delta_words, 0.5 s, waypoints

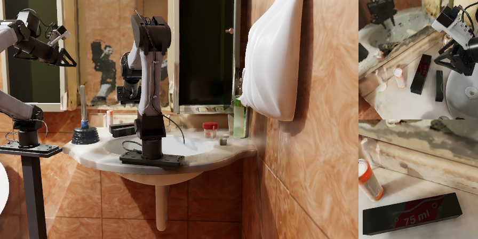R -213 200 1307, -20 63 75, 97 1 25, 32. L -416 27 1202, 66 43 61, 68 1 -74, 59. Camera 331, 0 20 98, 100 0 0

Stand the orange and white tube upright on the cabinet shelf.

R left 92 down 34 away 15 tipaway 4 cw 7 tipleft 1 open 23 L right 0 tipaway 0 open 1
